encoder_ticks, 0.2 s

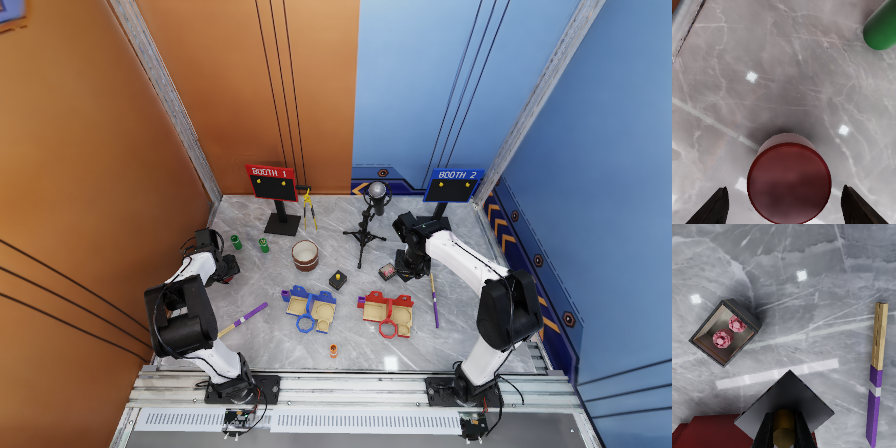R joints 23 101 79 -63 4 35, 318 -181 99, 12 -3 -99, -21 -98 0, 13. L joints 19 95 57 -30 -4 -10, 337 438 48, 33 19 -93, 50 -87 0, 72. Camera -122 41 892, 63 1 -78, 1 -100 -1
2314,3196,2948,1328,2093,2448,13,2266,3132,2695,1705,2000,1934,72

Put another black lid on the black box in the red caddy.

2348,3242,2986,1328,2091,2473,5,2266,3132,2695,1705,2000,1934,71
